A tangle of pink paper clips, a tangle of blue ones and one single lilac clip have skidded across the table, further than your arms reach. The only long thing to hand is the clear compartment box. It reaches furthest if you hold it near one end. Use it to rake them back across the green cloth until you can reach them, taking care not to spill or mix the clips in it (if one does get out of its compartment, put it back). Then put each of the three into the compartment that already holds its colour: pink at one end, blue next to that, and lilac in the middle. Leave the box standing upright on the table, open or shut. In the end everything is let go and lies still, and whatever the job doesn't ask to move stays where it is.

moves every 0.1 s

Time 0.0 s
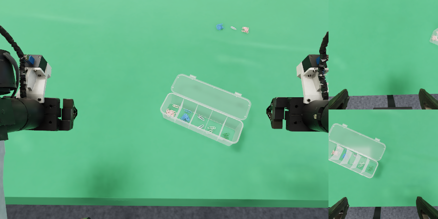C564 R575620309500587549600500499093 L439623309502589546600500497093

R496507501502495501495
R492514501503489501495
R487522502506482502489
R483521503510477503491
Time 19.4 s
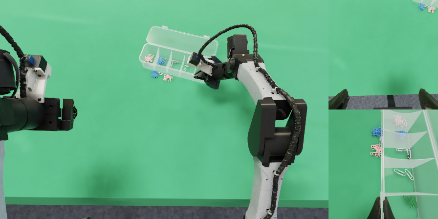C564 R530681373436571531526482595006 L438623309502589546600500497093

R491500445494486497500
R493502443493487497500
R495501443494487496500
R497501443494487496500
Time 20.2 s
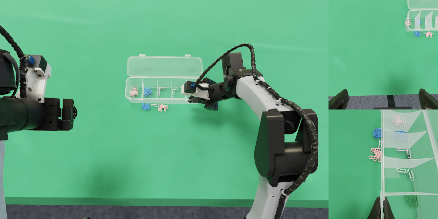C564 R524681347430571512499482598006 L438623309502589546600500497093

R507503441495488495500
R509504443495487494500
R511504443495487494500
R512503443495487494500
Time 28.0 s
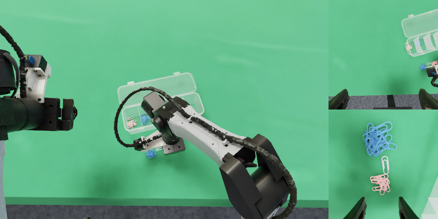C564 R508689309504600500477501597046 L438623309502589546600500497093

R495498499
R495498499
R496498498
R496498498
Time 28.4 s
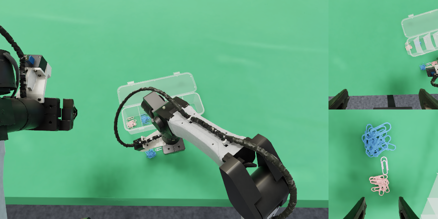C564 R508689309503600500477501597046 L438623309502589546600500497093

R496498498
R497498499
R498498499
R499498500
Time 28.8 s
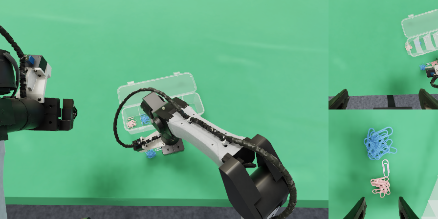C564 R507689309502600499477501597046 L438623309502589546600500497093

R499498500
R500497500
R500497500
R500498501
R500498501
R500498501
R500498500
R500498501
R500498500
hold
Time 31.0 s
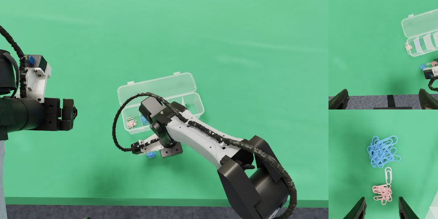C564 R506691308501600501474499597046 L438623309502589546600500497093

R500516501
R500517501
R500519500
R501520499
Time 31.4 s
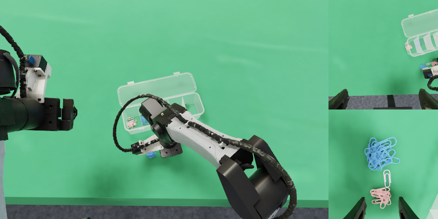C564 R505692308500600502474498597046 L438623309502589546600500497093

R501521499498500498500
R501522499498500498500
R501521500
R501521499498500498500
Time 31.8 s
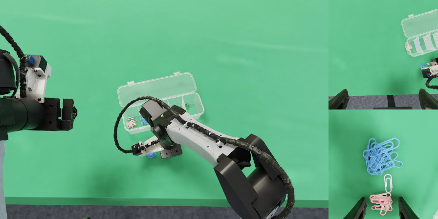C564 R505694308500600502474498597046 L438623309502589546600500497093

R500500500500500500500
R500500500
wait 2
R499500501500500500495
R499500501500500500495
R499500500500500500493
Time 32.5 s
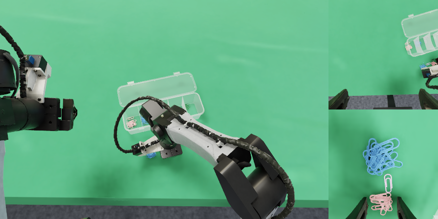C564 R505694308500600502474498597041 L438623309502589546600500497093

R499500501500500500493
R499500501500500500493
R500500501500500500493
R500500501500500500493
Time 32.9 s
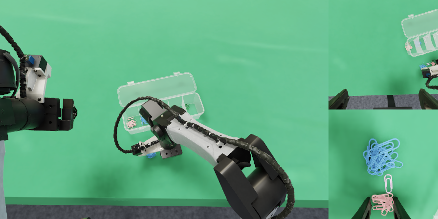C564 R505694308500600502474498597032 L438623309502589546600500497093

R500500501500500500493
R500500501500500500495
R500487501500500500495
R500475501500500500506
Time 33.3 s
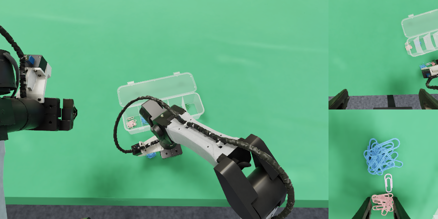C564 R505693308500600502474498597032 L438623309502589546600500497093

R498454501
R497438500
R484437504501500502500
R472446505
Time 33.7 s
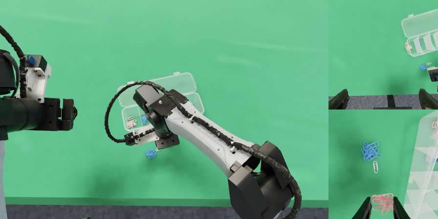C564 R500675312496600507473492596032 L438623309502589546600500497093

R465469505497501500500
R465493504495502498500
R469511504493503496500
R473513511495503497500
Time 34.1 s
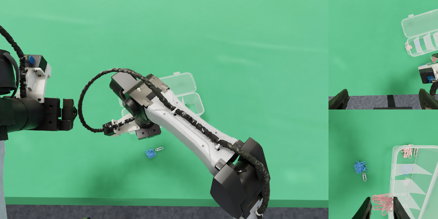C564 R486668316493599507472491595032 L438623309502589546600500497093

R472507520498503501500
R472503524501503503500
R477510529501503503500
R482519532501503503500
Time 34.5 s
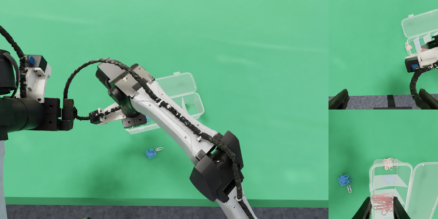C564 R476666325488599512473485595032 L438623309502589546600500497093

R490523524
R498532514497502498500
R502536509496502496500
R503530507496502497500
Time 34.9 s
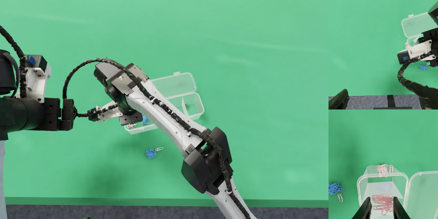C564 R474672328488599511473487595032 L438623309502589546600500497093

R503534506496501496500
R503534506496501497500
R503533507496502497500
R503531506496502497500
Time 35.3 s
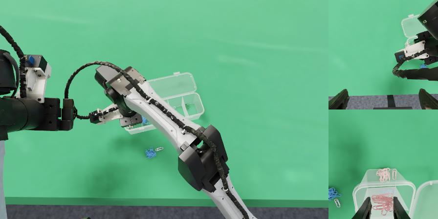C564 R473678329491599508473490596032 L438623309502589546600500497093

R504530506496502497500
R503526506497502498500
R503521507
R502521507498502499500
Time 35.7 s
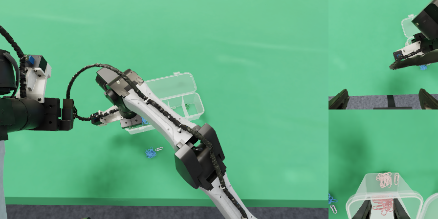C564 R473682329492600506473492596032 L438623309502589546600500497093

R503523506498502498500
R504526505497501497500
R504522505497501498500
R503518505
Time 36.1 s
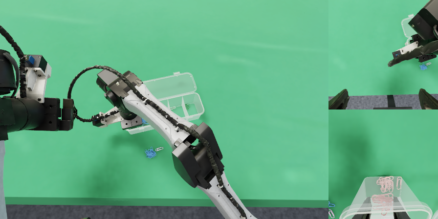C564 R474686329494600504473494596032 L438623309502589546600500497093

R503513506
R503511506
R503511506
R503511506
R502510505
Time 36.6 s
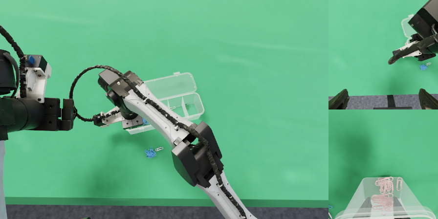C564 R474688330495600504473495596031 L438623309502589546600500497093

R501507503
R499502501
hold
hold
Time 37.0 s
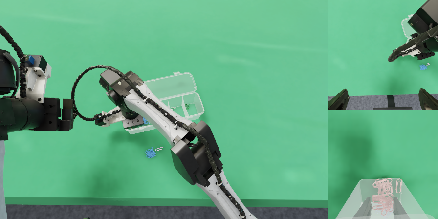C564 R474689331495600503474495596031 L438623309502589546600500497093

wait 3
R500499499500500500490
hold
R500499500500500500507
hold
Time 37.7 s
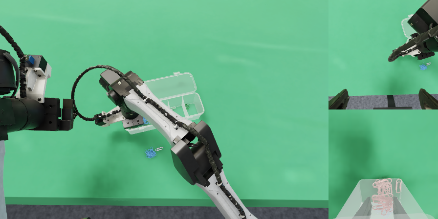C564 R474689331494600503474495596031 L438623309502589546600500497093

R500499500500500500514
R500499499500500500508
R500481499503500502500
R500464500505500504500
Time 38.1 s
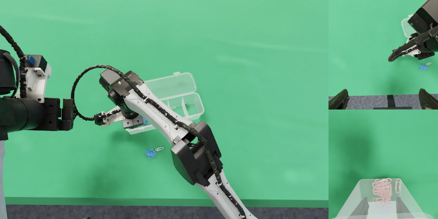C564 R474689331494600504474495596040 L438623309502589546600500497093

R506449491506498504500
R512434482507496505500
R520444469504494501509
R522463462501493498509
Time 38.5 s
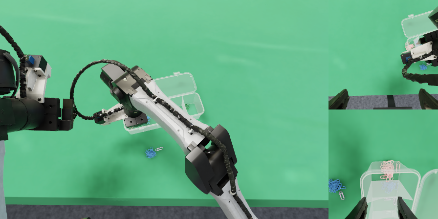C564 R478674326491599507472490595046 L438623309502589546600500497093

R522485458498492495505
R517498467498493495500
R517501470498493495506
R517499470500493496506
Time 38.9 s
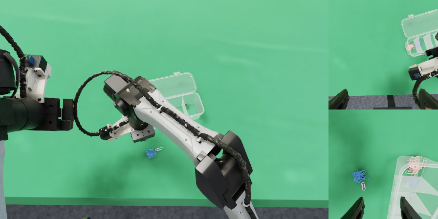C564 R484675314497600501465498594052 L438623309502589546600500497093

R520498465500492496500
R515505471501493497500
R510511483502495499500
R506516492503497499500
